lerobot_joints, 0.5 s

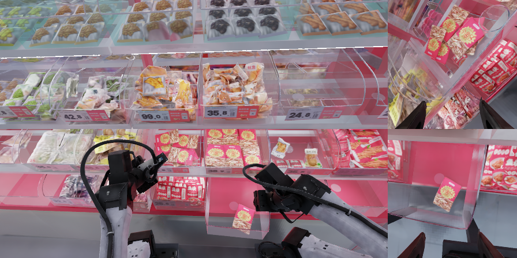R joints 42 42 43 -68 11 37, 141 -166 43, 41 11 -90, 7 -99 -9, 61. L joints 9 36 47 -50 17 60, 225 240 141, 79 -16 -59, -56 -58 -60, 63. Camera -240 34 750, 74 5 -67, 2 -100 -6
{"right_j1.pos": 41.7, "right_j2.pos": 42.2, "right_j3.pos": 43.0, "right_j4.pos": -68.3, "right_j5.pos": 11.3, "right_j6.pos": 37.2, "right_grip.pos": 66, "left_j1.pos": 9.2, "left_j2.pos": 36.1, "left_j3.pos": 47.3, "left_j4.pos": -49.5, "left_j5.pos": 16.8, "left_j6.pos": 60.1, "left_grip.pos": 69}

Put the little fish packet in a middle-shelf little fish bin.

{"right_j1.pos": 57.4, "right_j2.pos": 74.7, "right_j3.pos": 32.9, "right_j4.pos": -41.3, "right_j5.pos": 21.9, "right_j6.pos": 72.7, "right_grip.pos": 92, "left_j1.pos": -30.3, "left_j2.pos": 35.8, "left_j3.pos": 42.2, "left_j4.pos": -57.0, "left_j5.pos": -15.9, "left_j6.pos": -5.1, "left_grip.pos": 70}
